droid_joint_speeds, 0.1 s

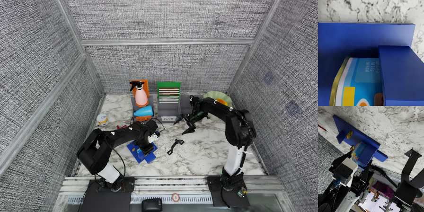R joints 18 111 82 -66 -54 45, 286 -64 137, -28 76 -59, -58 -62 -52, 78. L joints -38 89 51 -52 1 12, 191 154 44, -1 0 -100, -77 -64 1, 62. Camera -156 56 856, 66 1 -75, -1 -100 -2

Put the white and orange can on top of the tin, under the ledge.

[0.00, 0.00, 0.00, 0.00, 0.00, 0.00, 0.16, 0.00, -0.04, 0.32, -0.47, -0.04, 0.01, 0.33]
